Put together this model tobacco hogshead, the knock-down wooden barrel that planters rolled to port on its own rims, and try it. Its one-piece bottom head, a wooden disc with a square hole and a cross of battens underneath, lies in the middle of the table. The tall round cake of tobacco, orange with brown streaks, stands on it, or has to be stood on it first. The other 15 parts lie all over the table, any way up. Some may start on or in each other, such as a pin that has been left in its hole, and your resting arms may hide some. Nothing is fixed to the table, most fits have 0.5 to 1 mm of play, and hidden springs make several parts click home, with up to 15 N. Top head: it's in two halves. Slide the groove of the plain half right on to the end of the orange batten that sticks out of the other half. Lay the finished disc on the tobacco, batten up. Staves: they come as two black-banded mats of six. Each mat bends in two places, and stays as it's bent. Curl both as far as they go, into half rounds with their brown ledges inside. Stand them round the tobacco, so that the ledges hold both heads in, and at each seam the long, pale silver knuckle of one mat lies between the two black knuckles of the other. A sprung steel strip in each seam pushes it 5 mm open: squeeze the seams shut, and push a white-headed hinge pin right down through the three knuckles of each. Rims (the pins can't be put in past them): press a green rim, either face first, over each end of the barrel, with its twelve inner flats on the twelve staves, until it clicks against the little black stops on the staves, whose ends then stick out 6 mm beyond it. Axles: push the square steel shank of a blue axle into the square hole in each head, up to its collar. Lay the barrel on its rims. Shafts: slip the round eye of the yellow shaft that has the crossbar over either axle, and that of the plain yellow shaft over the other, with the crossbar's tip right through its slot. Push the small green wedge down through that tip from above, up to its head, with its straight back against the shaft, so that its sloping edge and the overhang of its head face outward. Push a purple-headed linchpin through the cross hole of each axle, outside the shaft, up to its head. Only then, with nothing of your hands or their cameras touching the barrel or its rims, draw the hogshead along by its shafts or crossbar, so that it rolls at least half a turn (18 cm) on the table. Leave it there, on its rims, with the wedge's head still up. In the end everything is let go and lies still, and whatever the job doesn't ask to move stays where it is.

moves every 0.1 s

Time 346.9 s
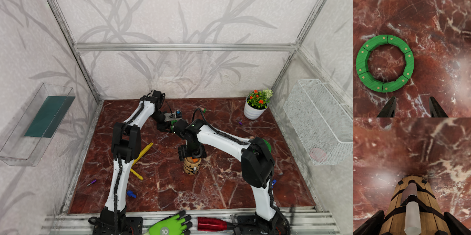C551 R520706349500600500599500514079 L495710399547588501506498400044

L521501506501501490500
L519500505501502491500
L517498505502502491500
L516496504502502491500
L515495504502502492500
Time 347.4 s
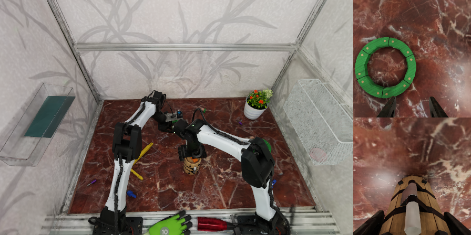C551 R520706349500600500599500514079 L497711400549587501507498400044

L514495503502502492500
L514495502501503492500
L512496501501503493500
L509498501501502495500
L506498501501501497500
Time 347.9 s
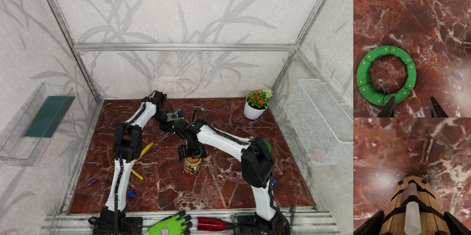C551 R520706349500600500599500514079 L500710400554584501505498400044

L503498501
hold
hold
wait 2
L507508500500495501500
L513513500500490500500
